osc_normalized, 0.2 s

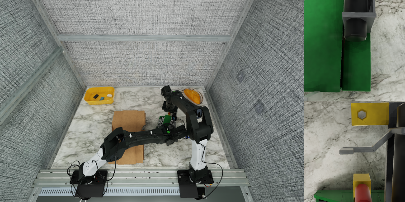R 417 -188 90, 25 -8 -96, -30 -96 0, 25. L 251 -182 83, 59 -18 -79, -29 -96 0, 32. Camera -125 -52 873, 63 -1 -78, 0 -100 0

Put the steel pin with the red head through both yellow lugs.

[-0.002, 0.002, -0.034, -0.008, 0.010, 0.010, 0.44, 0.000, 0.000, 0.000, 0.000, 0.000, 0.000, 0.31]
